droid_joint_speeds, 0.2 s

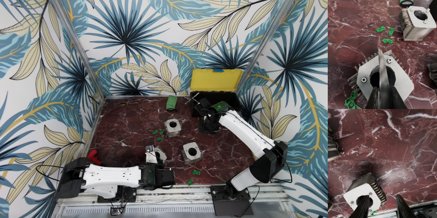R joints 29 91 88 -80 10 39, 279 -183 195, 17 -9 -98, -19 -98 5, 39. L joints -84 72 44 -53 -51 -91, 150 105 138, 77 -3 -64, 10 -98 17, 17. Camera -102 69 880, 62 -2 -78, -2 -100 1

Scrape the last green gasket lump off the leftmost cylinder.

[-0.01, -0.02, -0.02, 0.03, 0.01, -0.02, 0.57, 0.00, 0.00, 0.00, 0.00, 0.00, 0.00, 1.00]
